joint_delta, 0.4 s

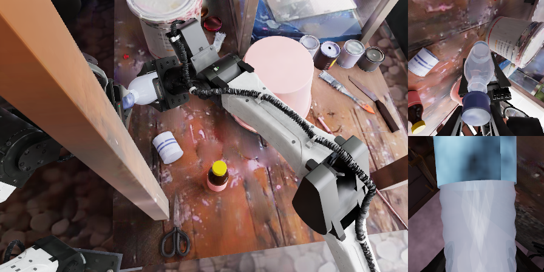R joints 45 139 129 -34 -28 106, 393 189 157, 12 78 -61, -71 -36 -60, 60. L joints -23 66 67 -47 -5 -115, 304 197 249, 66 -19 -72, 75 14 65, 31. Camera 51 18 718, 39 5 -92, 12 -99 0

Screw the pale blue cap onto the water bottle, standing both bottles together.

R500500500500500500460 L508481444571493512469
